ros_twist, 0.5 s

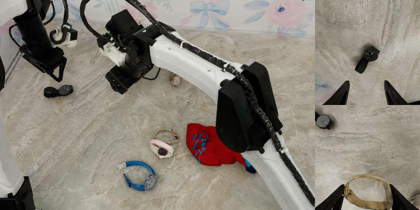R 401 151 83, 32 36 -88, 82 -57 6, 70. L 389 360 96, -1 0 -100, -48 -88 1, 58. Camera -121 -3 674, 60 7 -80, 11 -99 0

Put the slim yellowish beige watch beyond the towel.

right_twist: {linear: {x: 0.000, y: 0.000, z: -0.002}, angular: {x: 0.00, y: 0.00, z: 0.00}}
right_gripper: {position: 0.064}
left_twist: {linear: {x: 0.000, y: 0.000, z: 0.000}, angular: {x: 0.00, y: 0.00, z: 0.00}}
left_gripper: {position: 0.058}
